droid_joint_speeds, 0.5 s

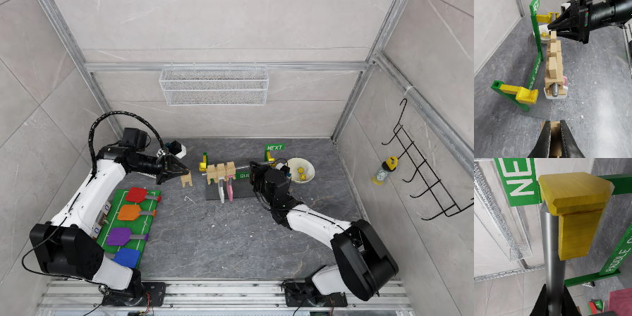R joints 31 81 39 32 8 96, 393 -99 221, 91 37 -18, -20 0 -98, 12. L joints -6 88 83 -57 51 57, 328 138 274, 21 -81 -55, -97 -24 -3, 10. Camera -128 -44 890, 64 0 -77, 0 -100 0

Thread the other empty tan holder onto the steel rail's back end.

[0.00, 0.00, 0.00, 0.00, 0.00, 0.00, 1.00, -0.11, 0.03, 0.00, 0.14, -0.06, -0.14, 1.00]
